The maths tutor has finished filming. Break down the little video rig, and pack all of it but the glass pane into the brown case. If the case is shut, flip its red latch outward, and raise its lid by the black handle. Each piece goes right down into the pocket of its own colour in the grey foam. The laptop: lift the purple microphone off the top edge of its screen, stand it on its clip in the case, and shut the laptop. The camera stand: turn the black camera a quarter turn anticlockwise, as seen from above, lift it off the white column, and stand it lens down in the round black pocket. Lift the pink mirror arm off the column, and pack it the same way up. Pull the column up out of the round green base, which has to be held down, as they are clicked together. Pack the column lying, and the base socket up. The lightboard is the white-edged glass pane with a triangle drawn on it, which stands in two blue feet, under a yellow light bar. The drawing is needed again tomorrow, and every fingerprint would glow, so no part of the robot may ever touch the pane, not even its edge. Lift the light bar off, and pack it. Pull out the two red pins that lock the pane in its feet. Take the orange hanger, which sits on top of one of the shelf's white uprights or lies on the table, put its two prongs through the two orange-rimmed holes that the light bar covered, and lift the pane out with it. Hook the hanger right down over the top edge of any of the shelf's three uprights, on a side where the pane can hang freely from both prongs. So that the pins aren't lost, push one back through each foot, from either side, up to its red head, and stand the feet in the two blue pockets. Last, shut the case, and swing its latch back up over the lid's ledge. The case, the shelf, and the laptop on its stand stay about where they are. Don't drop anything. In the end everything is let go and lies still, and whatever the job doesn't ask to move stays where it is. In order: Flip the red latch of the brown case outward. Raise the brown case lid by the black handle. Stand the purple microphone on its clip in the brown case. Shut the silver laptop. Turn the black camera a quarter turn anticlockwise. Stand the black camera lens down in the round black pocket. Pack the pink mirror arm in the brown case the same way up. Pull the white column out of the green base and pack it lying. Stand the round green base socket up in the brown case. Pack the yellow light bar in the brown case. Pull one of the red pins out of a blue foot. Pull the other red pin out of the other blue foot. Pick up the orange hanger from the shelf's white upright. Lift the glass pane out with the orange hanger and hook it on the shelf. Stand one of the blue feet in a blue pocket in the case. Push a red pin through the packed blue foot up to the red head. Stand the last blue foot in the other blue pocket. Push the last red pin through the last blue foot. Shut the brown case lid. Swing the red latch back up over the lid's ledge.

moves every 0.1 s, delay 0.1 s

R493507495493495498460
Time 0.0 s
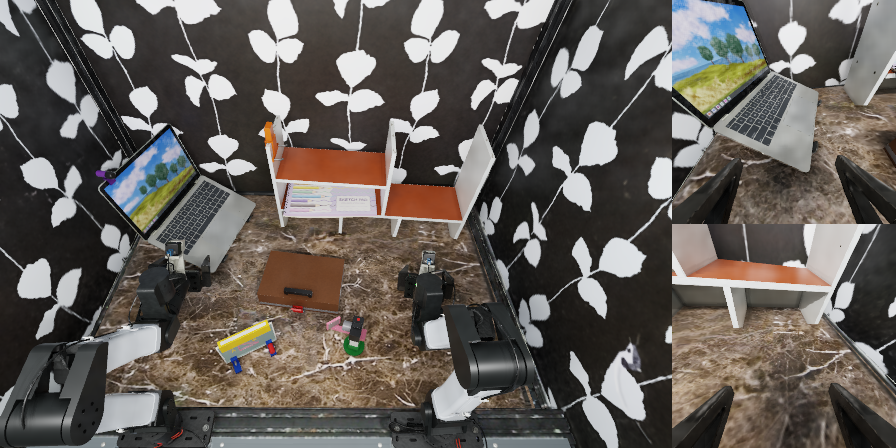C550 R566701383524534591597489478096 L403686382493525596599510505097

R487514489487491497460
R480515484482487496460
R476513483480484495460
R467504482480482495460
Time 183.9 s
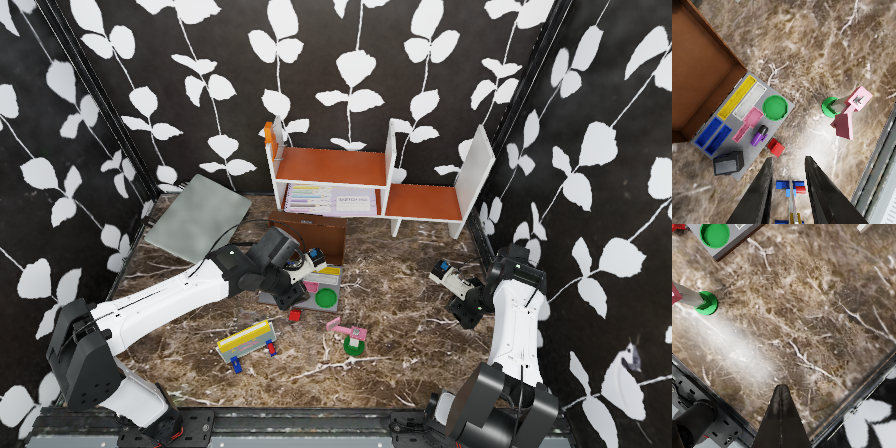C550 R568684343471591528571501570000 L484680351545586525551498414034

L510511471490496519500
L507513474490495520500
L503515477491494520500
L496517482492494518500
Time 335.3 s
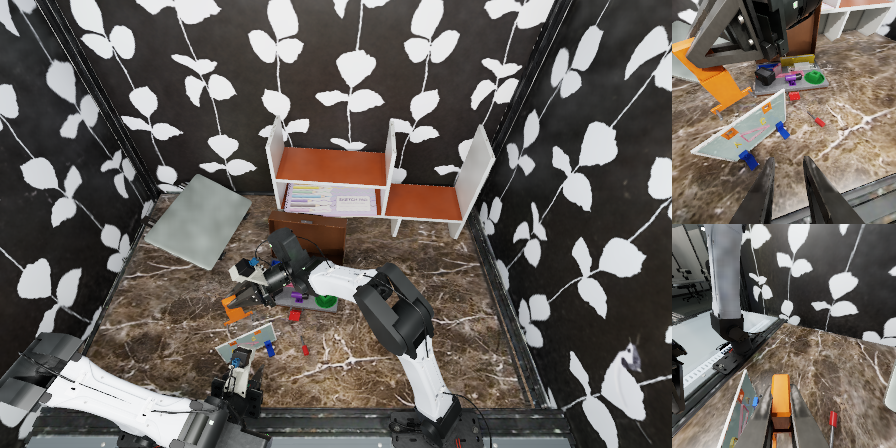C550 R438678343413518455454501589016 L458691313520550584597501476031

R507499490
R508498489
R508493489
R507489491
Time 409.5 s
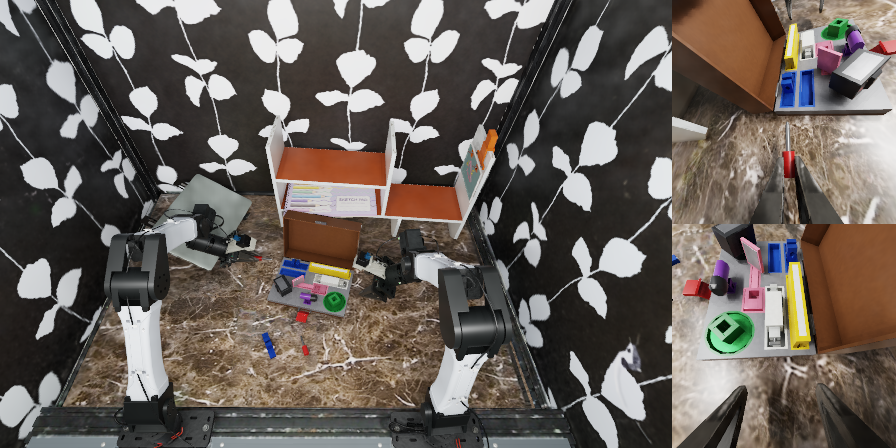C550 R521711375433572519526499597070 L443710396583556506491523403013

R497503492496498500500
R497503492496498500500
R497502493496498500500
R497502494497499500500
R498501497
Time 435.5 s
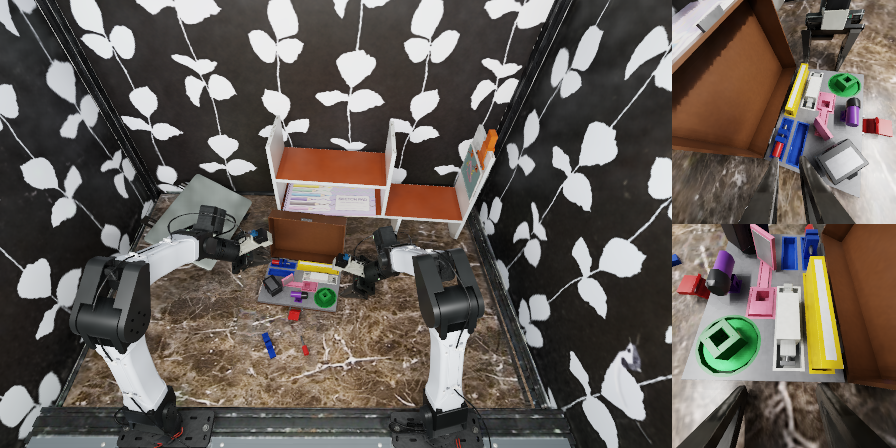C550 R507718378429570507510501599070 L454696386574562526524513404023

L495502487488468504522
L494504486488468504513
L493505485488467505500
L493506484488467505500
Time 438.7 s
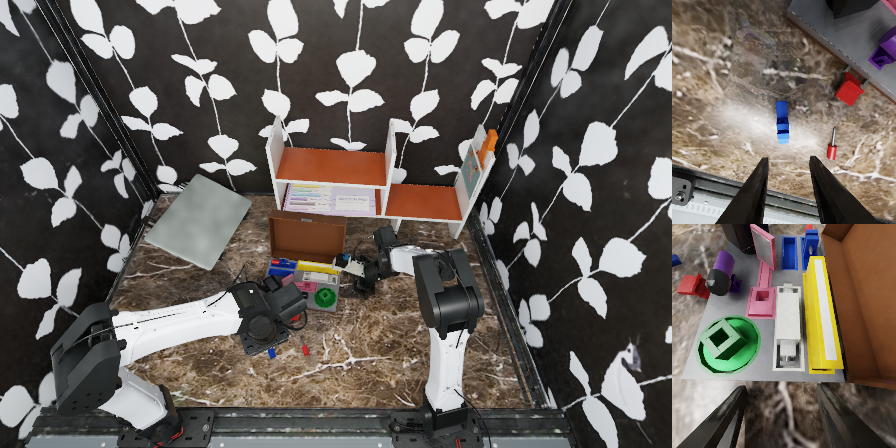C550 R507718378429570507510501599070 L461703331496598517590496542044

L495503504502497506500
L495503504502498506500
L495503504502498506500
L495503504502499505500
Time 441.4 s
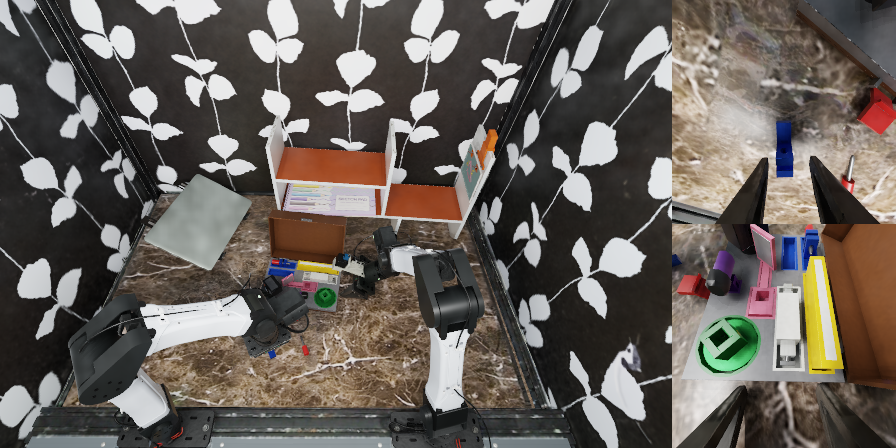C550 R507718378429570507510501599070 L459714334492598519589499545044

L497507497
L497507497
L498506497
L500503498
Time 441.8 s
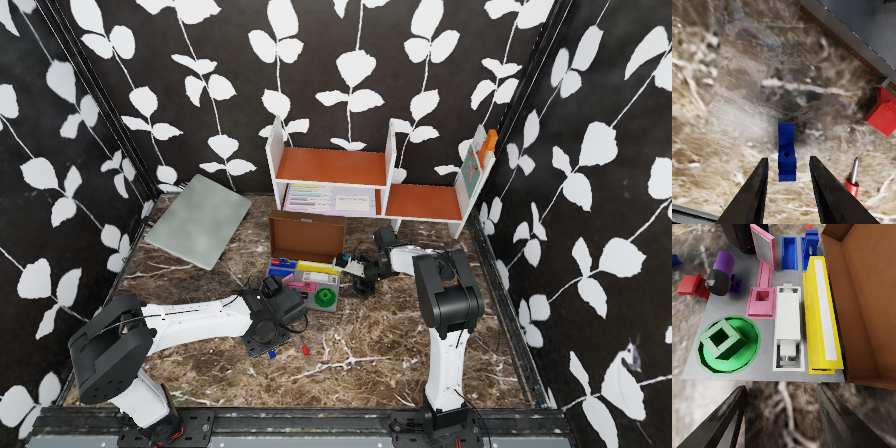C550 R507718378429570507510501599070 L459715334492598518590499545044

hold
hold
hold
hold
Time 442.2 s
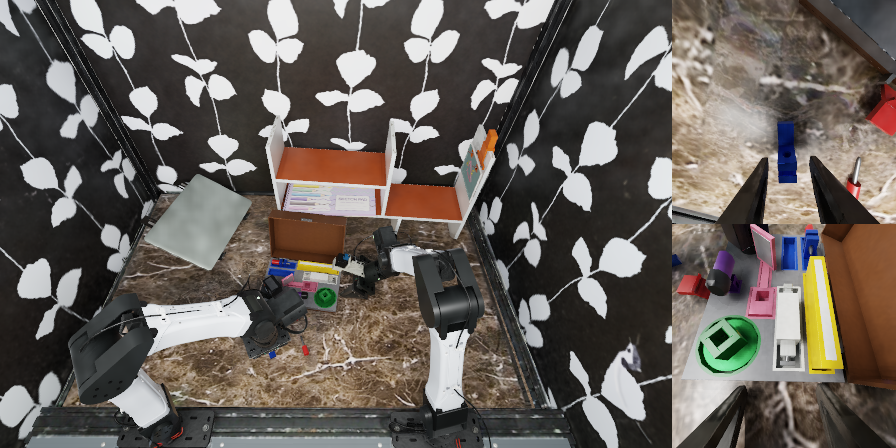C550 R507718378429570507510501599070 L459716334493598517590499544044

L499500500500499500460
L499500500500499500460
L500500500500499500470
L500500500500500500485
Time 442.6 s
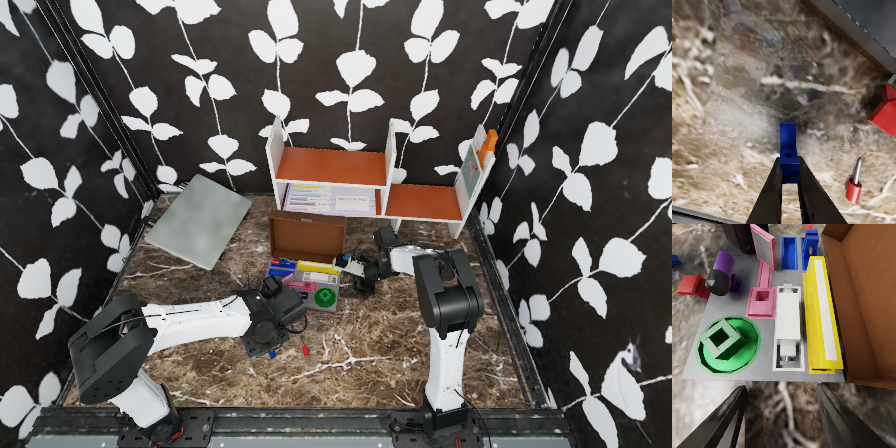C550 R507718378429570507510501599070 L459716334493598517590499544016

L500500500500500500485
L500500500500500500485
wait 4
L500488502500507502490
L499476504501514503490
L500470508502521504490
L503468514504525502490
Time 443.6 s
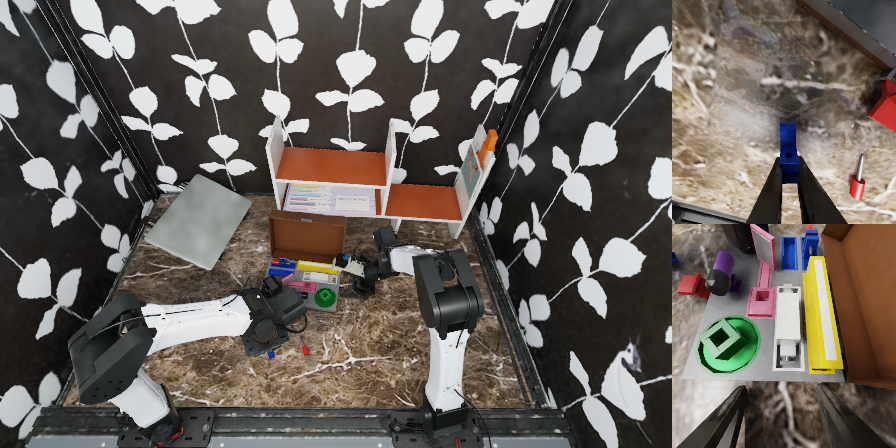C550 R507718378429570507510501599070 L458714333492598516593501538016

L503469519506528502490
L502471521507530502490
L503472524508530502490
L504471526508531502490
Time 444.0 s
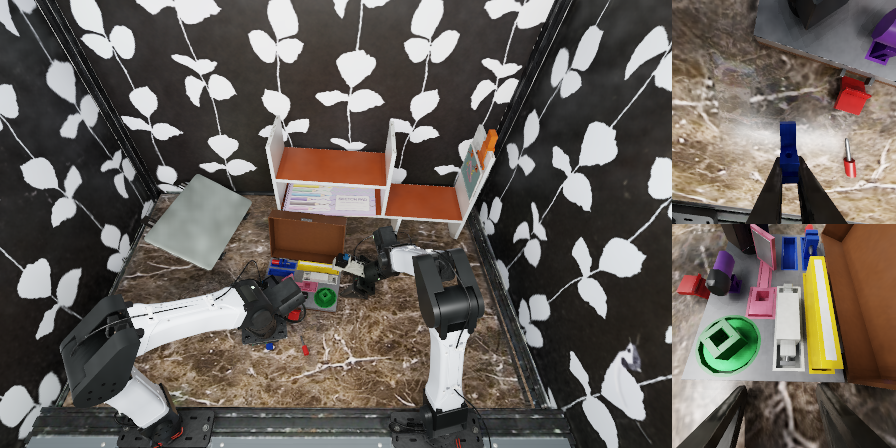C550 R507718378429570507510501599070 L459708337495598520599502514016

L505471529509531501490
L506470531509531501490
L507471532509531501490
L509471533510531500490
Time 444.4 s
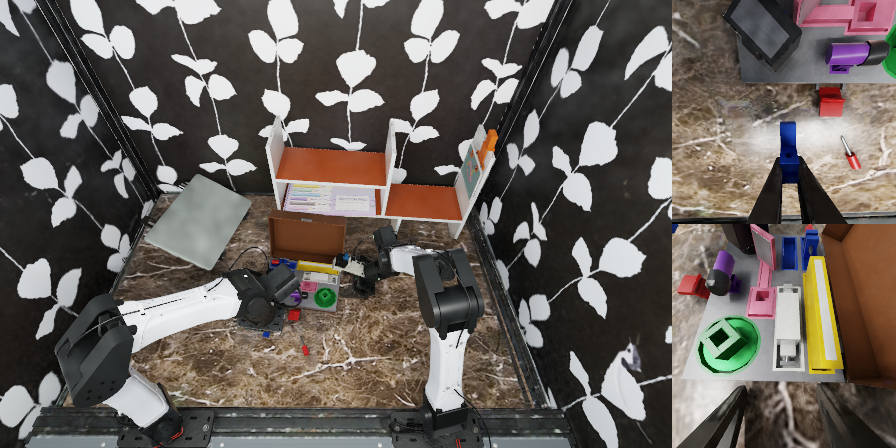C550 R507718378429570507510501599070 L459704344499597523599504486016

L510473534509532500490
L510475533508532500490
L512476535509532499490
L513479535509532499490
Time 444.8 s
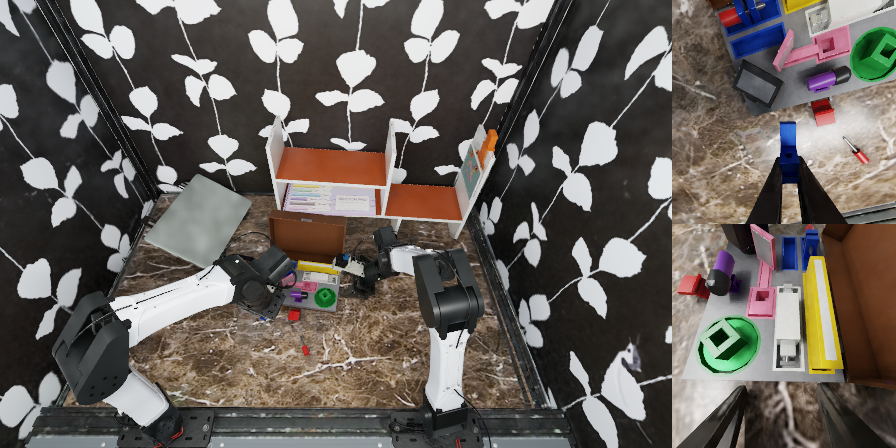C550 R507718378429570507510501599070 L459698354505596528590508457016

L513482535508532499490
L514482536508532499490
L514483536509532499490
L514483535510532498490
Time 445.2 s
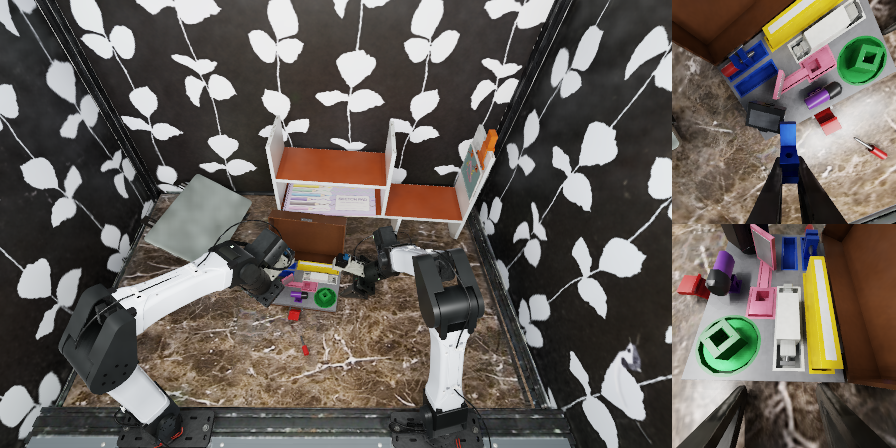C550 R507718378429570507510501599070 L459697362510595528577510437016

L514485534510532498490
L514486535510532498490
L515487535510532498490
L515488534510532498490
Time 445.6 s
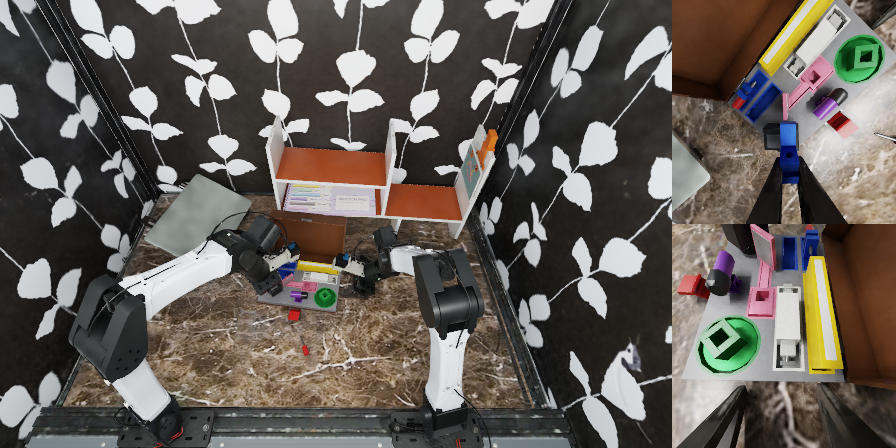C550 R507718378429570507510501599070 L459696370516595528557514419016

L515490532511532498490
L514491530511531497490
L514494528511531497490
L514495528511531497490
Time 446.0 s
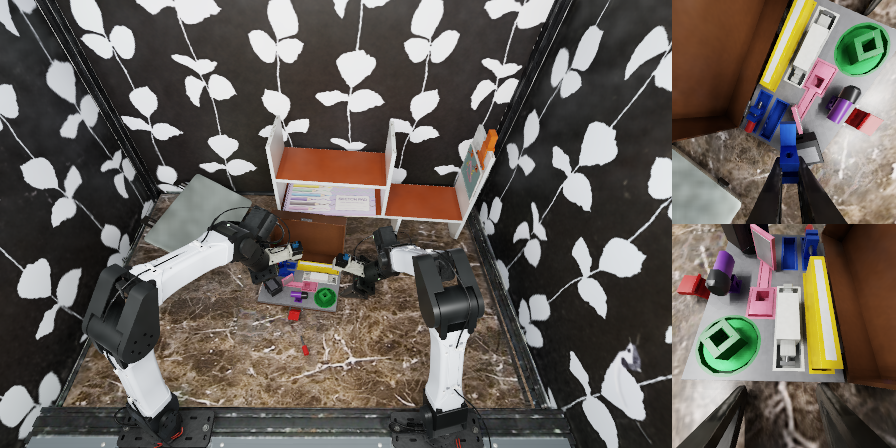C550 R507718378429570507510501599070 L459698377523594526532518407016

L515497526511531497490
L514497523511529497490
L514496519510524496490
L513494516508518496490
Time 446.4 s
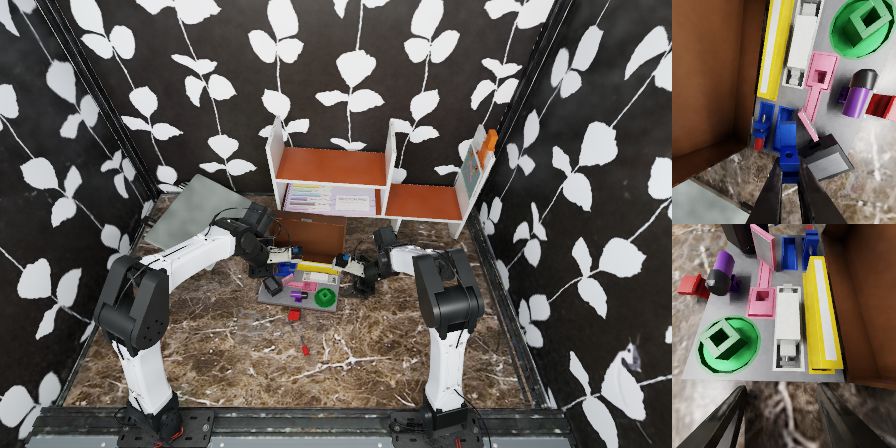C550 R507718378429570507510501599070 L459702382528593522507521403016

L512493515507513495490
L511493514506510495490
L510494514505508495490
L509495514505508496490
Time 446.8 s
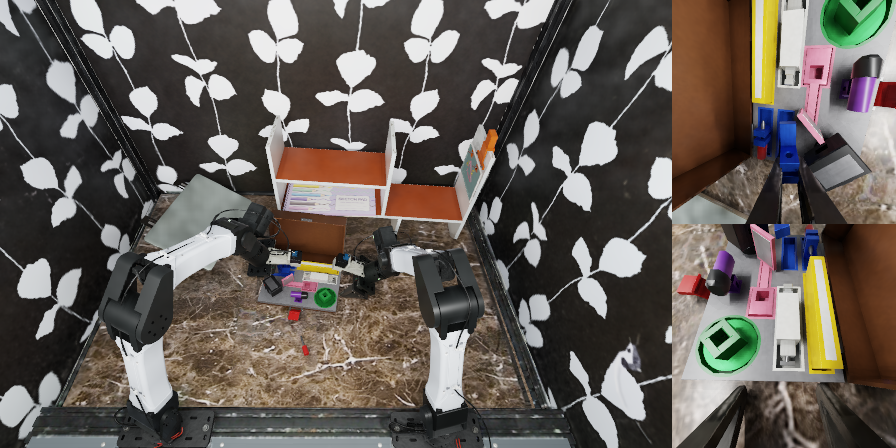C550 R507718378429570507510501599070 L459705383530593521496523403016

L509494513505507496490
L510491512505505495490
L511489511505503495490
L511488511505503495490
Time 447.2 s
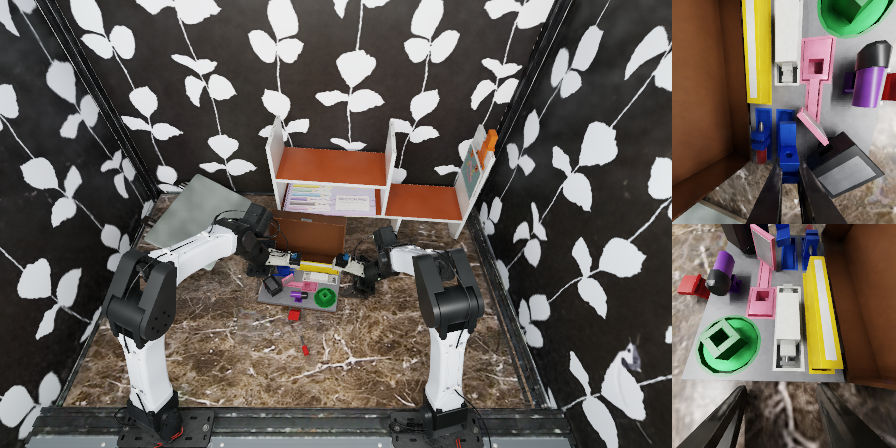C550 R507718378429570507510501599070 L459706384530593519491523403016

L511488510504502495490
L510488510504502495490
L510488510504502495490
L509490508504502495490
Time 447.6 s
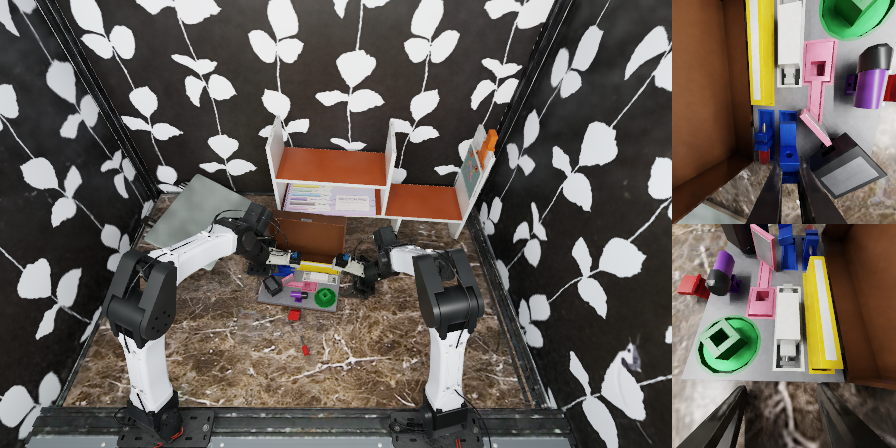C550 R507718378429570507510501599070 L460705385531593520491524403016

L506494505502501497490
L503497502
L501498501
hold
